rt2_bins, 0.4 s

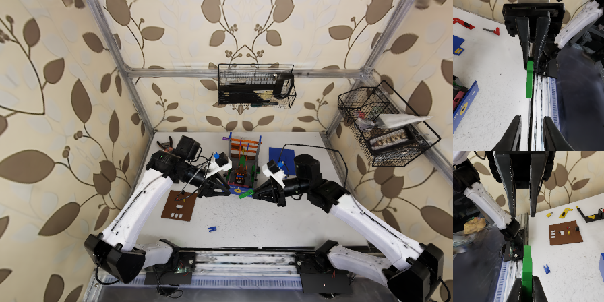R 164 -24 297, -10 96 -25, 93 0 -37, 8. L 166 78 322, -15 -85 -51, -94 -4 34, 24. Camera -127 70 889, 63 1 -78, 1 -100 -1

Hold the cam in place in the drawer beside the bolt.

0 128 128 128 128 129 128 255 128 129 129 129 127 128 188
